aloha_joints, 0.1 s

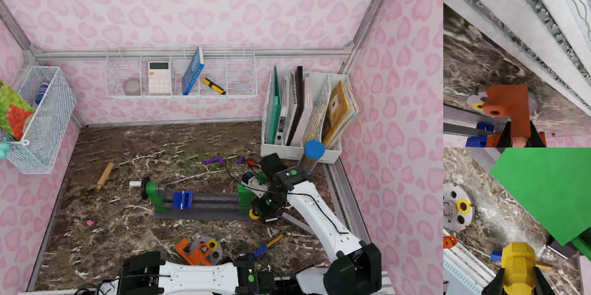R joints 18 79 69 -72 -15 -18, 225 -183 155, 2 29 -96, 61 -76 -22, 28. L joints -89 123 98 -82 -19 42, 59 -33 66, 31 30 -90, -72 70 -1, 14. Camera -88 -45 979, 57 -3 -82, -5 -100 0
[-1.555, 2.148, 1.705, -1.438, -0.327, 0.725, 0.15, 0.321, 1.379, 1.197, -1.255, -0.268, -0.307, 0.30]

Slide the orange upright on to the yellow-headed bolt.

[-1.543, 2.175, 1.669, -1.356, -0.290, 0.729, 0.00, 0.321, 1.379, 1.197, -1.255, -0.268, -0.307, 0.00]
